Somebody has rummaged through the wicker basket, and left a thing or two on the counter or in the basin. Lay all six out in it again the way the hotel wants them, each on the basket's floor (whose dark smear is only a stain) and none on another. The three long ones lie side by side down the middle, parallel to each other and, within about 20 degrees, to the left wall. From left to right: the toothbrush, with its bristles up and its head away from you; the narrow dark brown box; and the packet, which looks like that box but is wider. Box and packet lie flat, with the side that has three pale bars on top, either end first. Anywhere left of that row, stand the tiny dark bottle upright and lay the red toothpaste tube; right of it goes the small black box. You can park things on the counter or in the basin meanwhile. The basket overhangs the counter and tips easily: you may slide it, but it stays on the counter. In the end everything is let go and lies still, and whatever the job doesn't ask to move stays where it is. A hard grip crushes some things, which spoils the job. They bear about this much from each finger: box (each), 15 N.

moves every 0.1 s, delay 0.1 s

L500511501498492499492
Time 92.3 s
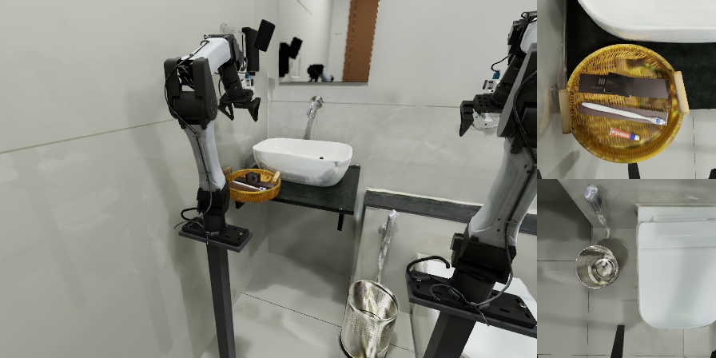C522 R640532404517588544593501462095 L478531472521587544591499459094

L500523502496485499492
L500532503494478498489
L499531504495474498492
L498527506497472498489
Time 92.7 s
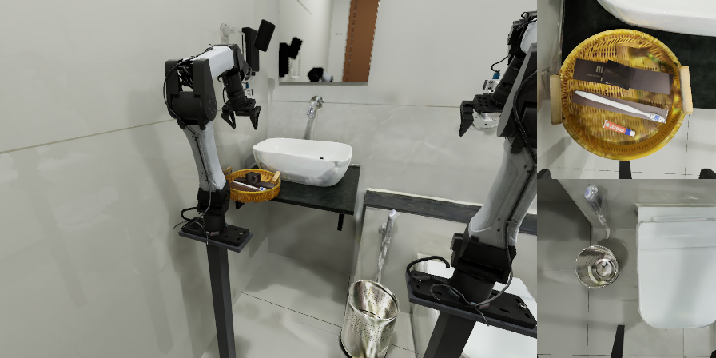C522 R640532404517588544593501462095 L479540472516591539595497470082

L498526507498471498492
L497527507498470498489
L497528507497470498492
L497531507496470498489
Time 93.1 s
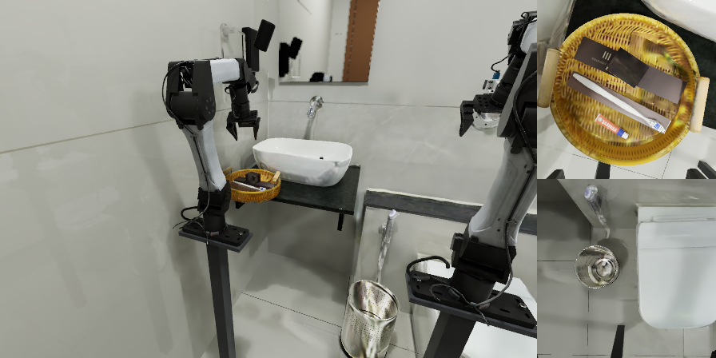C522 R640532404517588544593501462095 L479550472507593537600495495067

L498533507495470498492
L498535506495470498488
L498534506495470499492
L498534505495470499489
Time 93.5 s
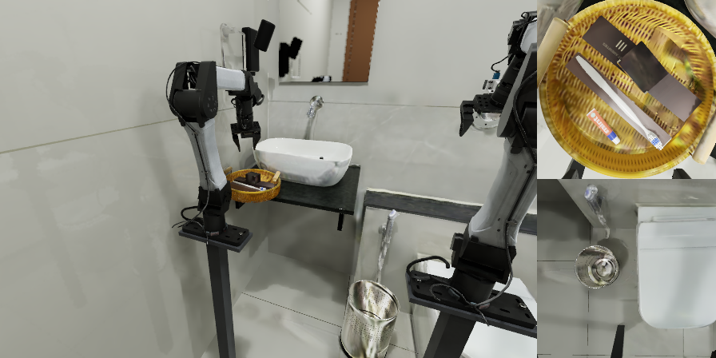C522 R640532404517588544593501462095 L479561474499595531597494522052

L498534505495470499492
L497535503495471499489
L497535502494471500492
L497524501496479500500
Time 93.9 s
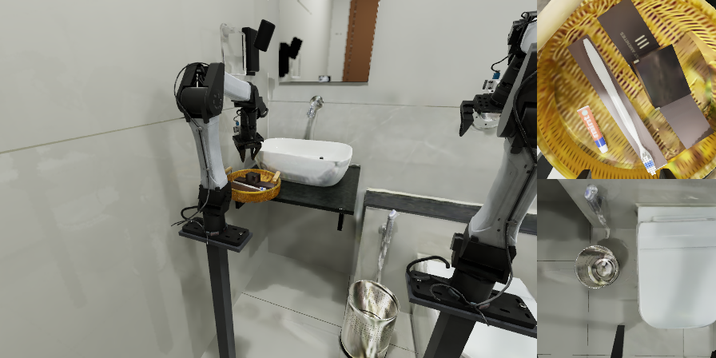C522 R640532404517588544593501462095 L480572475493597524588495548037

L498522501496480501492
L497520500496482501493
L497522499495482501500
L496518496496487502500
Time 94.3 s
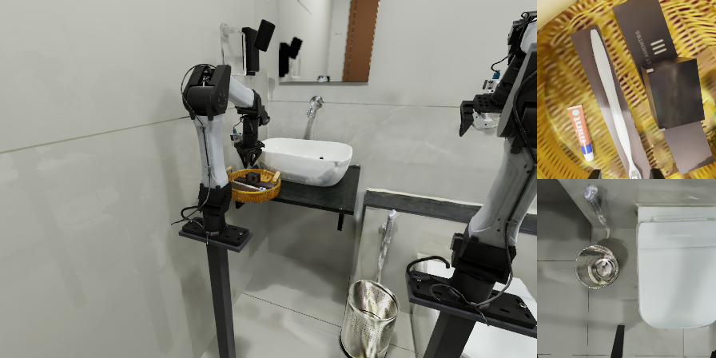C522 R640532404517588544593501462095 L480578477491598519577495564028

L496515495496488502492
L496513495496489502492
L496514496496490502500
L496514495495491502500
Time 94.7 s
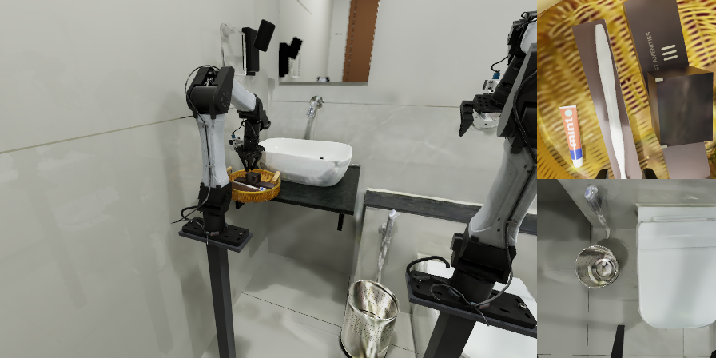C522 R640532404517588544593501462095 L480582478490598516569495572021

L496513494495491502500
L496513494495491502500
L496513494495492502500
L495510494496494502500
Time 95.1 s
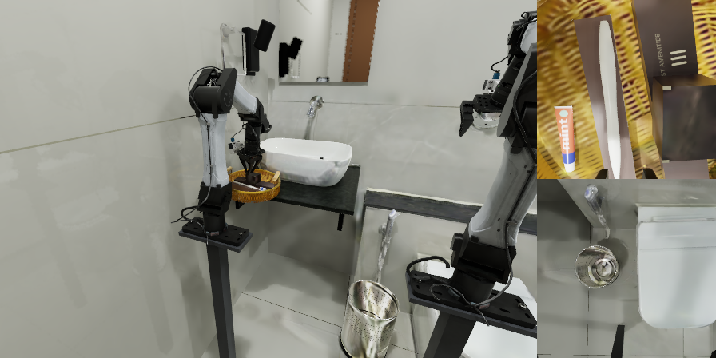C522 R640532404517588544593501462095 L481585478489598514564496577021

L495507493496496502500
L496505492496497502500
L496505492496498502500
L496505492496498502500
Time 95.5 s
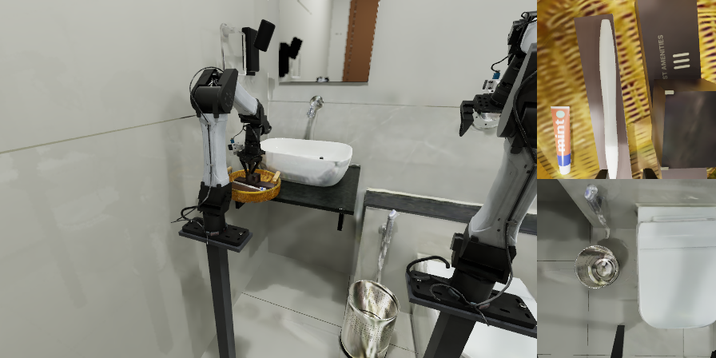C522 R640532404517588544593501462095 L481586479489598514562496579021

L496505492496499502500
L496504492496499502500
L496503493496499502500
L497502494497500502500
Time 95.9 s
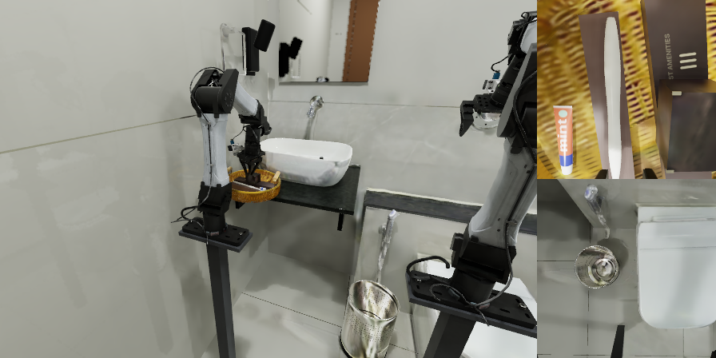C522 R640532404517588544593501462095 L480587478488599512561498579021

L498501496
L498500498
L498499499
hold
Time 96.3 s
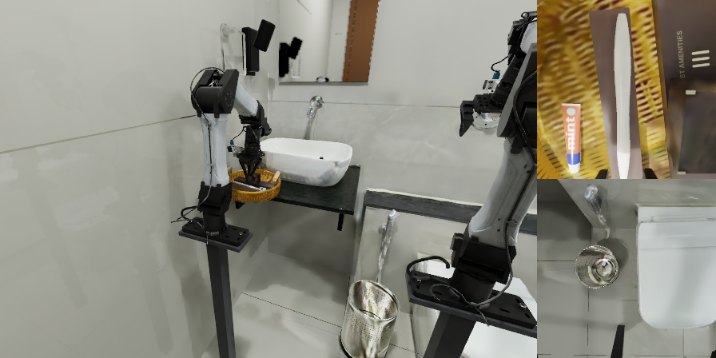C522 R640532404517588544593501462095 L480588477487599510561500579021

hold
hold
hold
L499509502
L498516502
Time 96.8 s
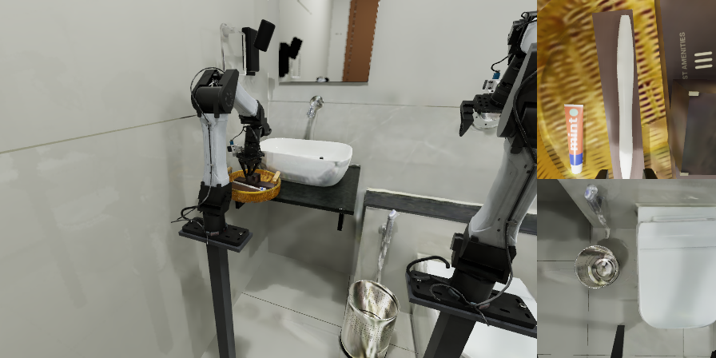C522 R640532404517588544593501462095 L479588476486599509561501579021

L498517503
L499517506
L500514509503500499500
L500513509503500499500
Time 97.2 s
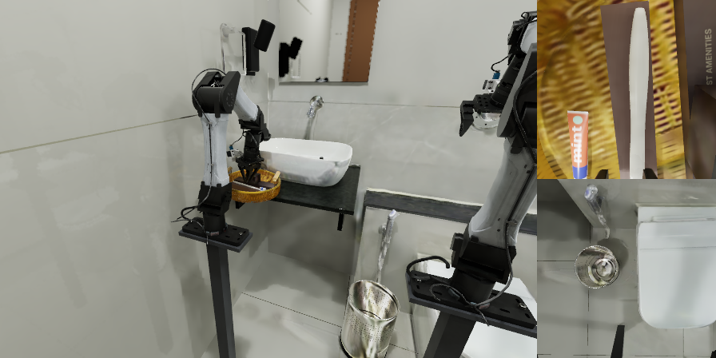C522 R640532404517588544593501462095 L479593475485599507560503580021

L500510508503500499500
L500509508503500499500
L501509507503500499500
L501510507
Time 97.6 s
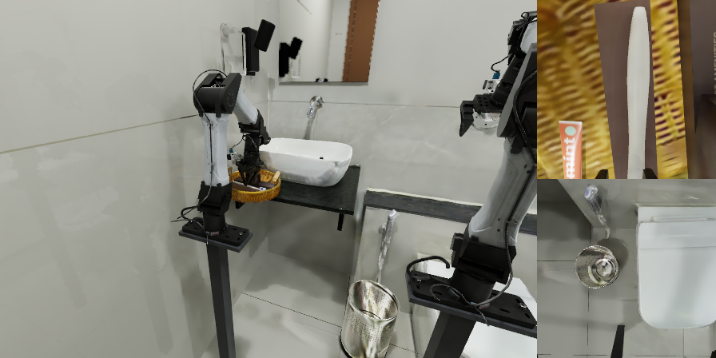C522 R640532404517588544593501462095 L478596475485599508560502580021

L501510506
L501508506
L501505506
L501503506
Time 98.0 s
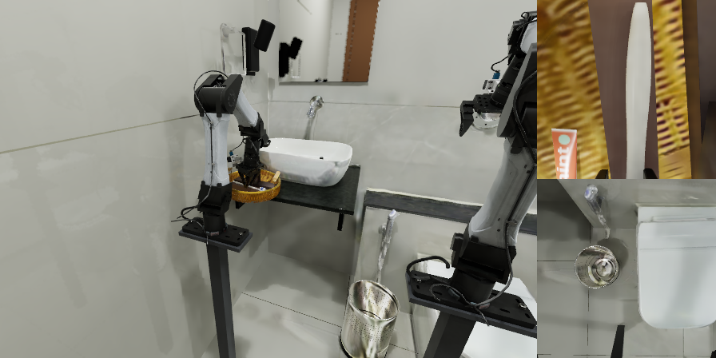C522 R640532404517588544593501462095 L478599475485599508560502580021

L501502506
L501502506
L501502505
L501502505
L500502504
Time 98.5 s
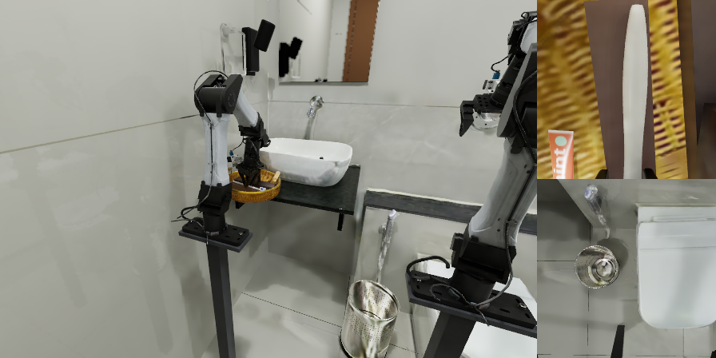C522 R640532404517588544593501462095 L478599476486599509560501580021

L500502503
L500502502
L500502501500500499495
L500502501500501499495
L500502501500501499495
L501502500500501499495
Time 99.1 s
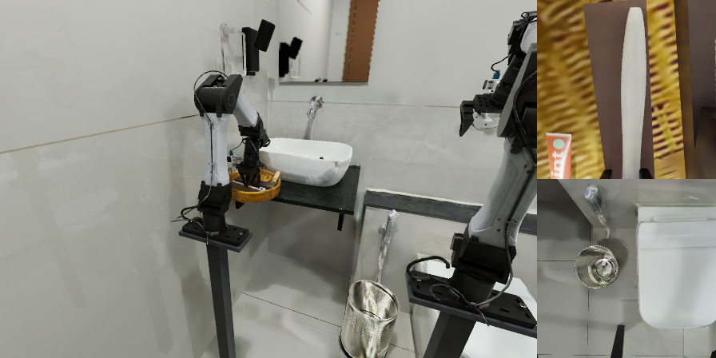C522 R640532404517588544593501462095 L478599477486599510560501580016

L501502500499500499495
L501502499499500500495
L501502498
L501502498
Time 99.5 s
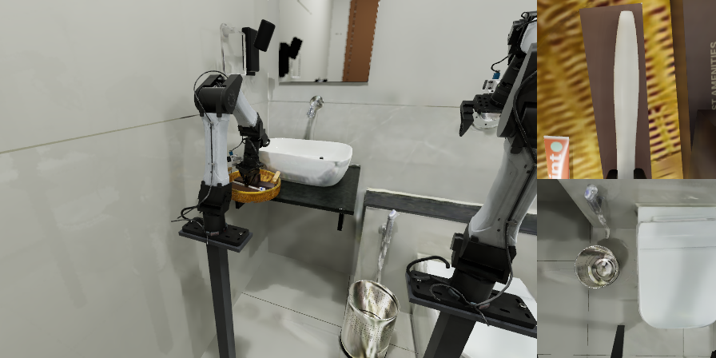C522 R640532404517588544593501462095 L478599477486598510560500580010

L501502498
L501502498
L501502498499500500495
L501502498499500500495
L501502498499500500495
L501502498499500500508
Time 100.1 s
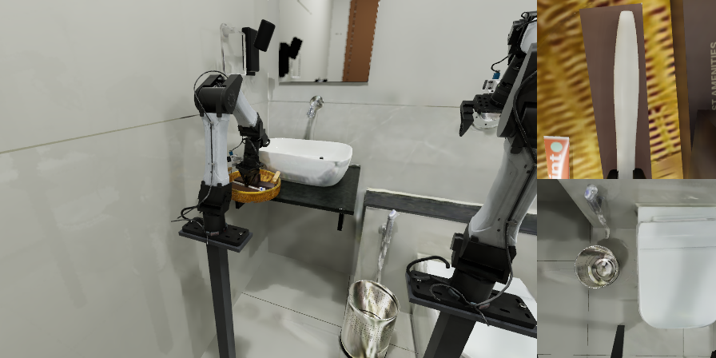C522 R640532404517588544593501462095 L478599477486598510560500580009

L501502498
L501502498
L501502498
L501502498
L501502498
L501502498
L501502498
L501502498
L501502498
L501487498
L501472498
L508456498
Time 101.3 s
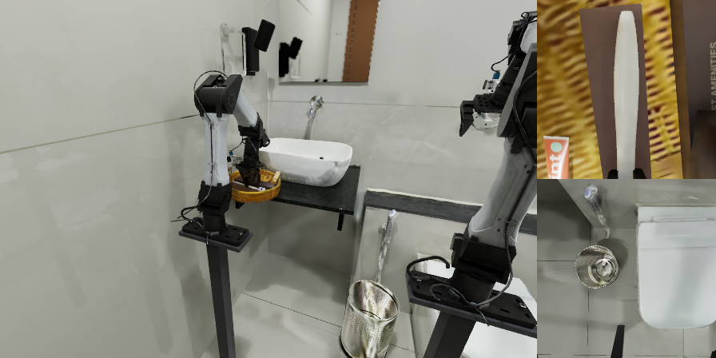C522 R640532404517588544593501462095 L478598477486598510560501580010

L515442496
L526446491
L535455484
L538465480498499500500
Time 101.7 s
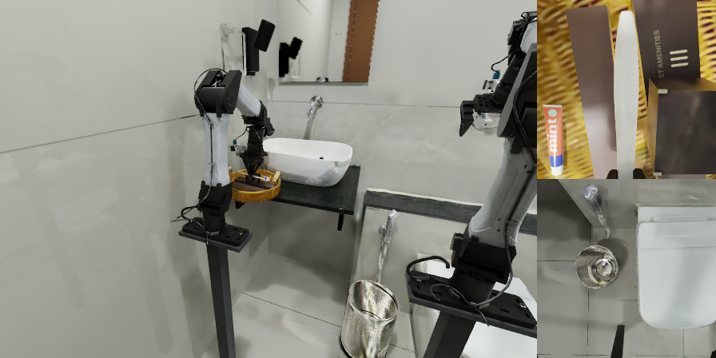C522 R640532404517588544593501462095 L484587479487598511562499579010

L526474482498498500500
L526479485498497500500
L530482485497496501500
L538481486498497501500
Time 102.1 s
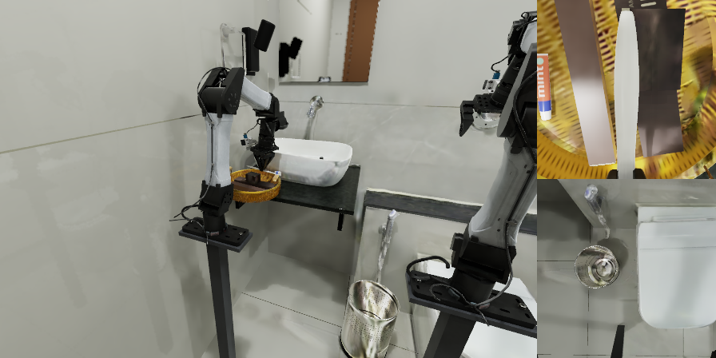C522 R640532404517588544593501462095 L495581476487599512563499578010

L530482487499497501500
L528486486499496501500
L529489485498496501500
L536490486498496501500
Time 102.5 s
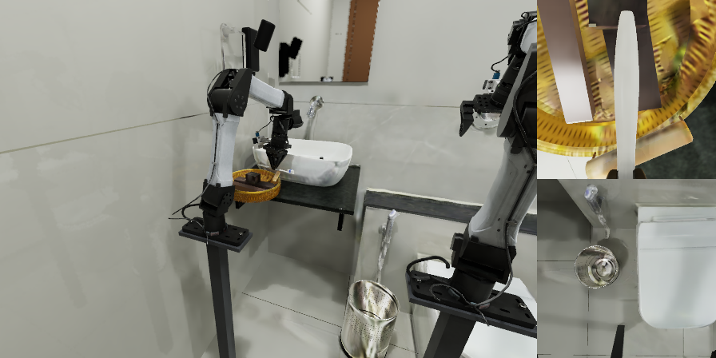C522 R640532404517588544593501462095 L507579474488599511563499577010

L527490487
L526493487499497501500
L528496486499497501500
L537499487499497501500
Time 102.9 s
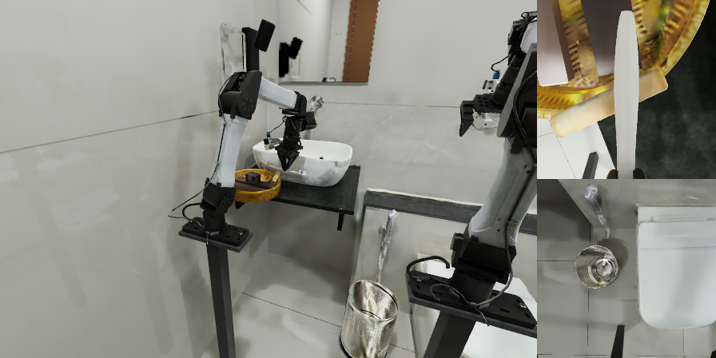C522 R640532404517588544593501462095 L517579472487599511563499577010

L530498487
L527501487
L527504487499497500500
L530506489
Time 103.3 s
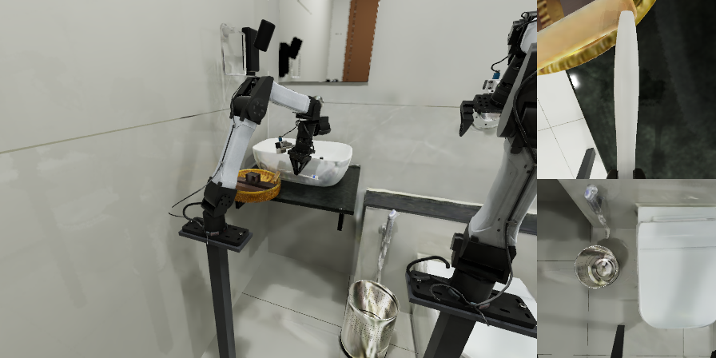C522 R640532404517588544593501462095 L528583469487599511564500577010

L525517489
L518525490
L510523493
L506524494
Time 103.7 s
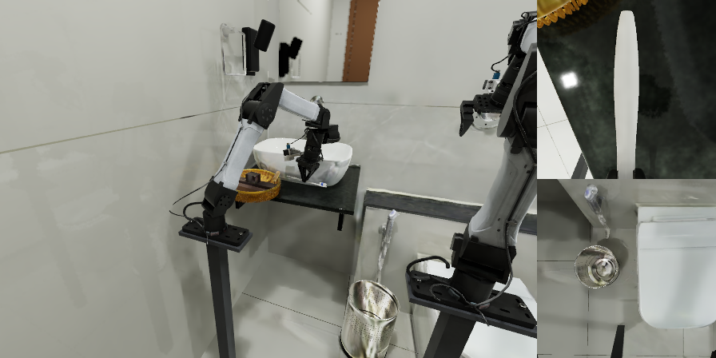C522 R640532404517588544593501462095 L535591467486598511563501577010

L505522495
L505520495
L505517495
L505513495
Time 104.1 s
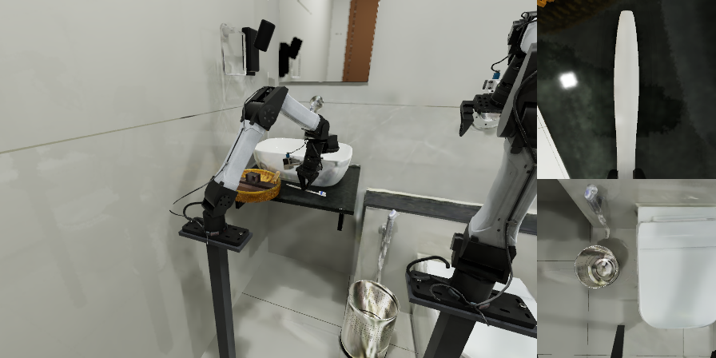C522 R640532404517588544593501462095 L535600467486598510562501578010

L505509495
L504507494
L503506493
L502506493
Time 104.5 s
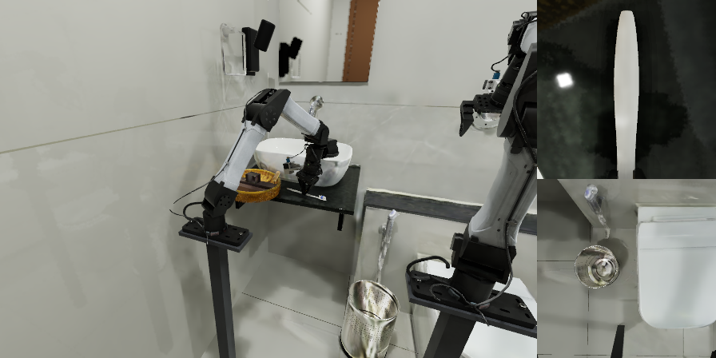C522 R640532404517588544593501462095 L536604468487598511562499578010

L501506492
L501505492
L501503492
L501503492
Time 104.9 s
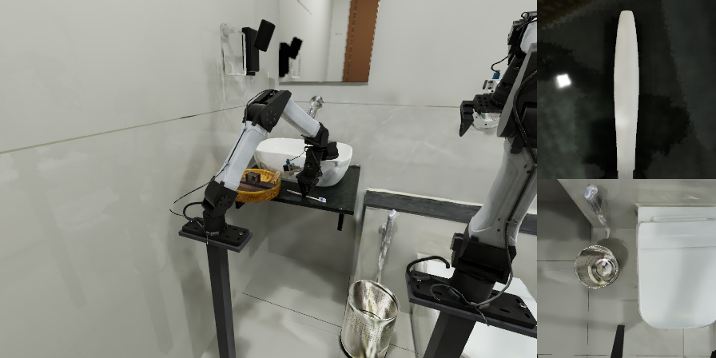C522 R640532404517588544593501462095 L536606468487598512562499578010

L501503492
L501503492
L501503492
L501503492
L501503492
L501503492
L501503492
L501503492
L501503492
L501503492
L501503492
L501501496498499501514
L500500499498499501512
L499486498497499501507
L498473495497500502500
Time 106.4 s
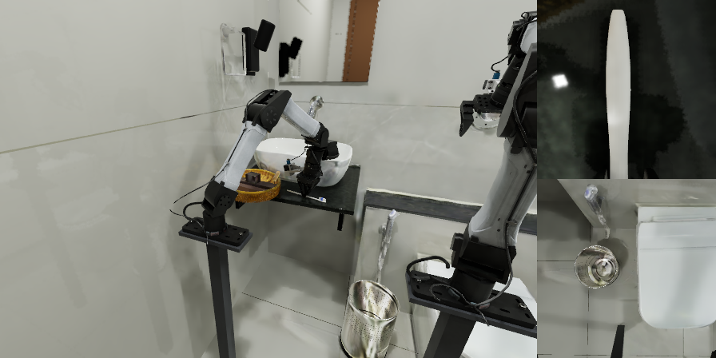C522 R640532404517588544593501462095 L537605469488598513562498578022

L480457495497499501509
L461446495497497501509
L444437494497496501513
L437432494498496500509
